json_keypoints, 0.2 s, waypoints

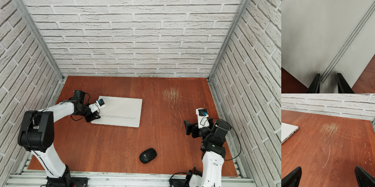R 286 -337 152, 87 24 -43, 26 -97 -1, 88. L 384 217 35, 30 -41 -86, -85 -52 -5, 28. Camera -133 -76 900, 63 2 -78, 2 -100 -2
{"right": {"points": [181.1, -365.5, 203.0, 272.0, -285.1, 152.2, 299.7, -389.3, 151.3]}, "left": {"points": [348.0, 266.0, 138.6, 363.4, 204.2, 34.0, 404.7, 229.5, 36.4]}}

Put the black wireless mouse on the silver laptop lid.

{"right": {"points": [181.1, -365.4, 203.1, 272.1, -285.1, 152.2, 299.6, -389.4, 151.2]}, "left": {"points": [312.8, 224.0, 182.2, 313.7, 158.1, 76.8, 368.5, 191.5, 76.0]}}
